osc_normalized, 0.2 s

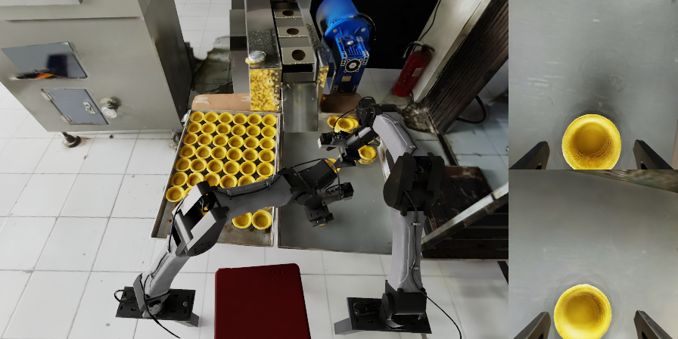R 483 -211 61, 3 50 -87, 99 10 9, 76. L 274 -161 59, 12 -52 -85, -98 -21 0, 75. Camera -101 30 814, 57 4 -82, 5 -100 -1

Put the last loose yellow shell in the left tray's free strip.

[0.003, 0.000, 0.003, -0.003, -0.004, 0.001, -0.66, 0.001, 0.001, -0.003, 0.001, -0.008, 0.007, -0.65]
